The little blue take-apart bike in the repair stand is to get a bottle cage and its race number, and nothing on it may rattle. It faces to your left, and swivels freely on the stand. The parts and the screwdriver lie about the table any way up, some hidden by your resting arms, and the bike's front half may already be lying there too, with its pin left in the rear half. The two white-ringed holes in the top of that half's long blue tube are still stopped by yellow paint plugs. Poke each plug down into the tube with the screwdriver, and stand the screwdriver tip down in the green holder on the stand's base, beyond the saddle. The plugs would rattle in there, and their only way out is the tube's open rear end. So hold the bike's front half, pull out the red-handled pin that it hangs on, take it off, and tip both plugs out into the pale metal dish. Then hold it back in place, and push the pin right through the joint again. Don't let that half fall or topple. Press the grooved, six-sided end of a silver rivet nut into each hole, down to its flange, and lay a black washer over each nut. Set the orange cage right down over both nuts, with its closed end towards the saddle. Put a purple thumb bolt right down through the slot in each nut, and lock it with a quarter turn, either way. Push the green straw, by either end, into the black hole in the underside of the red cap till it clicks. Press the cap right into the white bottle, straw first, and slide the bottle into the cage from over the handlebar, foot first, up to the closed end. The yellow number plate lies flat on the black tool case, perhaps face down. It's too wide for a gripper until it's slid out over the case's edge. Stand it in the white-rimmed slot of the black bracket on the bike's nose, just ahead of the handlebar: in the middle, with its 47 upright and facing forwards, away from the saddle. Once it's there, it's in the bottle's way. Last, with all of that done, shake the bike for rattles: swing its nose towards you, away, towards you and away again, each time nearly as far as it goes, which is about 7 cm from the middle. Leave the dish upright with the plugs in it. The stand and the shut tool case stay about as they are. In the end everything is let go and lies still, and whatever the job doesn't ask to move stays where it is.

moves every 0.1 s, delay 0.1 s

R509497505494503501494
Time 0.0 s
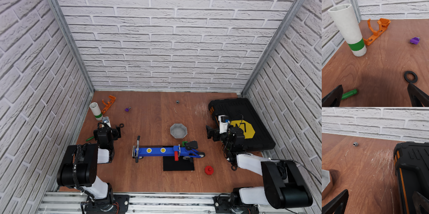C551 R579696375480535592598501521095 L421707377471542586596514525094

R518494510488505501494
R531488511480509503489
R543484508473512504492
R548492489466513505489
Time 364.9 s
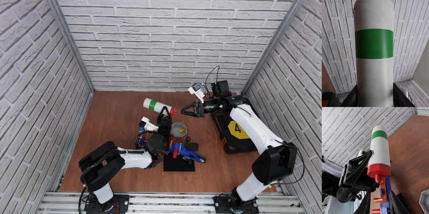C551 R526649362406534503525561575028 L506652369506478597498402478047

hold
hold
hold
hold
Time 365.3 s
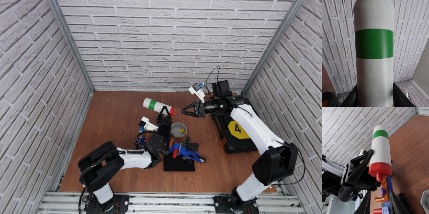C551 R526648362406534503524562575028 L506652369506478597498402478047

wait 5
R511508506499504496500 L500499500501501508490
R522514511497508493500 L499498501502503515490
R540524519495514487506 L497496501502505527490
R553533523493518482506 L498493501503506535490
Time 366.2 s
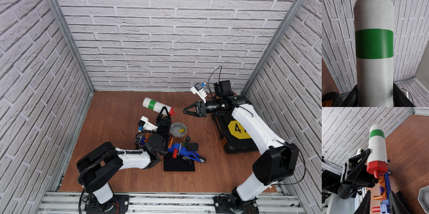C551 R531650364407537508531563572030 L504652370509479597508403478047

R560539525492519478507 L500493501503508541490
R562544524490519476500 L503497501504509545490
R562548523488518476506 L503505500503510547490
R564550521487518475500 L504510499503511548490
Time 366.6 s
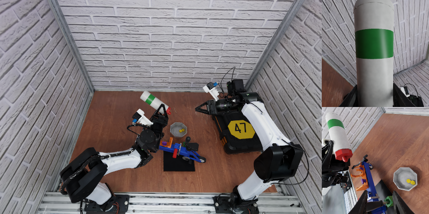C551 R548656372417552522553559561038 L501648370521480596536411473047

R566549519487518476506 L503513499504512548490
R567546518487517476500 L502513498504512548490
R568544516487517476500 L501515497505512548490
R569543516487516476500 L500516496505513547490
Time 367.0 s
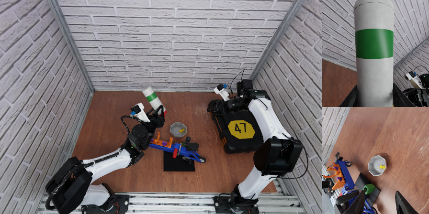C551 R571668380438572532577549540044 L498649371538491592571439464047

R569544514487516476506 L498518496506514546490
R570543513486516476506 L497519496506515546490
R571543511486516477500 L496518496507516545490
R573541511486516477500 L495515495508517544490
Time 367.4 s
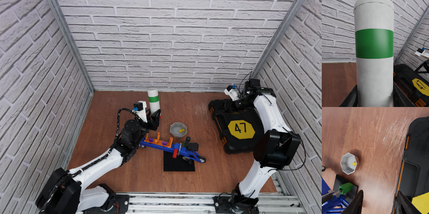C551 R589676386457584533590536524050 L494655370549505587584470455047

R574541509486517477500 L493509496510518543490
R574540508486517477500 L492503496511519542490
R573540507486517478500 L490501495512521541490
R573540506486518478500 L489503494512522540490
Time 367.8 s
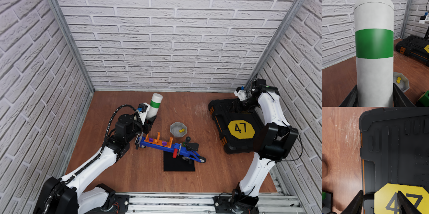C551 R613687391484594530599516505050 L489661369556527578579512439047

R552531501489513484500 L486505492511523540490
R530522495491509489500 L484507491511524540490
R513513493494505494500 L481506489511525539490
R506509495495503496500 L479507488512526538490
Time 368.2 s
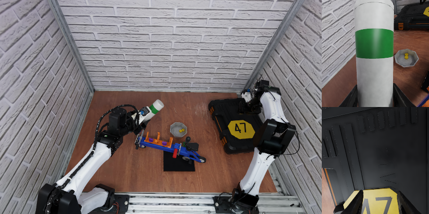C551 R625692393497597525600504495050 L483665367558541570558539429047

R504509496495502497500 L476509484511527538490
R503509496496502498500 L474511481511528538490
R502509497496502499500 L472513475511529537490
R500509497497501500500 L471514471511530536490
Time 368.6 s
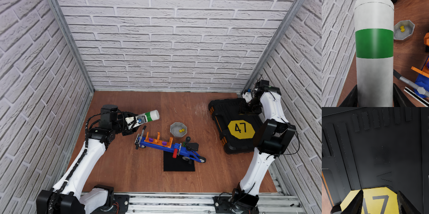C551 R626692392500597524600502493050 L473668363554557562523561424047

R499508498497501500500 L483521472509526529490
R499505498 L495524476507522522490
R499503498 L506526485505516513490
R499502499 L509529491502510508490
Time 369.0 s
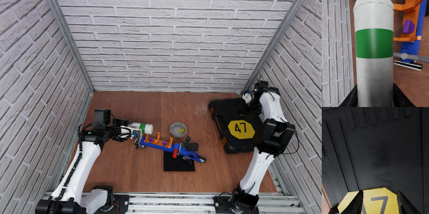C551 R627694392501598521600501492050 L466676355550567555486569429047

R499502499 L507518498501505504490
L504505504503502502490
L501497507504501501490
L501497506503501501490
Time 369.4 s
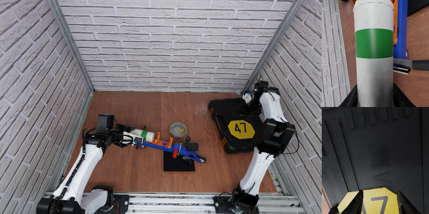C551 R627694392501598521600501491050 L468681353551569552482568429047

L501498505
L502499504
L501499504
L501499503
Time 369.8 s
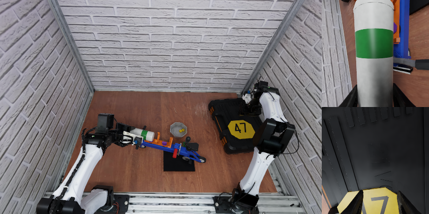C551 R627695391501598521600501491050 L468680353551568553481569430047

L501500502
hold
hold
hold
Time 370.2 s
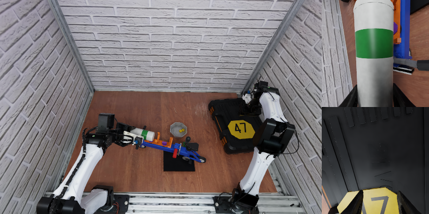C551 R627695391501598521600501491050 L468681354551568553480569430047

hold
L500498501
L500498501
L500498501
L500498501
L500498501
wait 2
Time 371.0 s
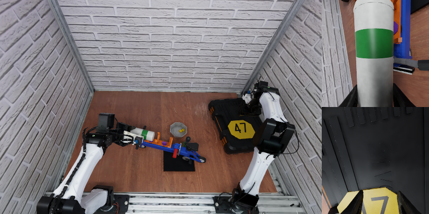C551 R627695391501598521600501491050 L468681354551568553480569430047

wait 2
L502502500501499499490
L503504500502499499490
L505505499
L505508496501499498490
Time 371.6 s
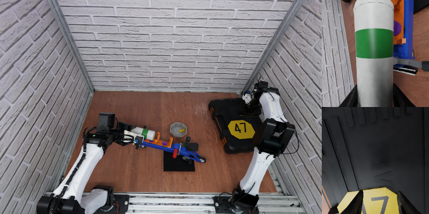C551 R627695391501598521600501491050 L469680355551567554480570432047

L505508495
L505506495
L504504496
L501505496
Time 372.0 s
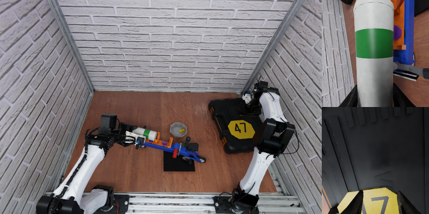C551 R627695391501598521600501492050 L471680354552566555481571433047

L501506495
L503506494
L505506494
L505506494
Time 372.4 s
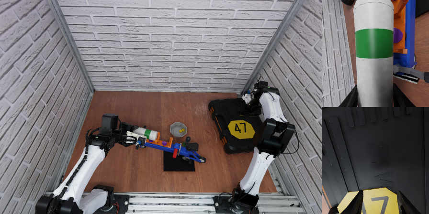C551 R627695391501598521600501492050 L472680354552565555481572433047

L504506495
L504507494
L505507493
L506507492
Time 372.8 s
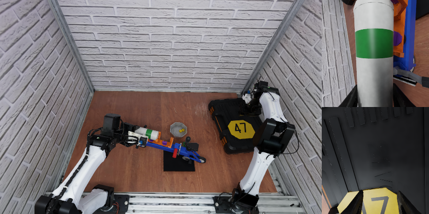C551 R627695391501598521600501492050 L473680354551565556482572433047

L506508492
L505508492
L505508491
L505509491498502499490
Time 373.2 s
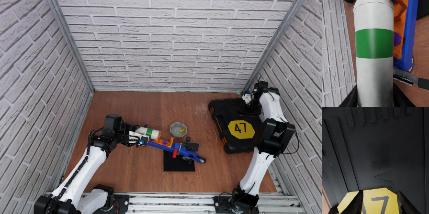C551 R627695391501598521600501492050 L474680355549565557482572433047

L504509491498502499490
L504508491498502499490
L504507491498502499490
L505505493498503499490
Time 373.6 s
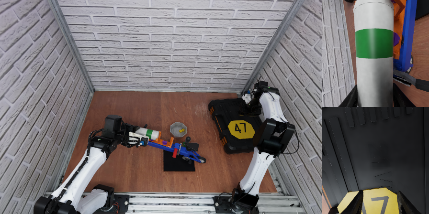C551 R627695391501598521600501492050 L474681354549565558483572433047

L505504494498503499490
L504504495498503500490
L504504495498503500490
L504504495498503500490
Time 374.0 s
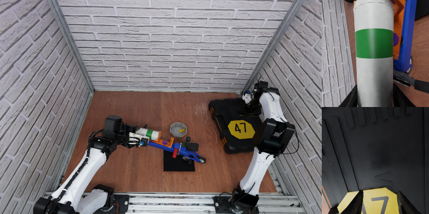C551 R627695391501598521600501492050 L474681354549565558483572433047

L504504495498502499490
L503504495498502500490
L503504496498502500490
L503504496498502500490
L503504496497502500490
L503504496497502500490
L503504496498502500490
L503504496498502500490
L502504497497502500490
L501504498497503500490
L501504499496503501490
L500504501496504501490
L499503502495504502490
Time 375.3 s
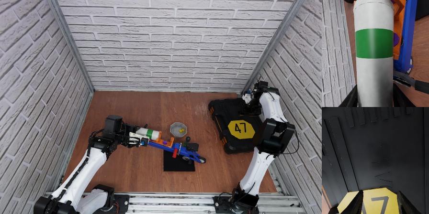C551 R627695391501598521600501492050 L474681355550565558482573434047

L498504502495504502490
L497504501495504502490
L496503502495504502490
L496503501496503502490
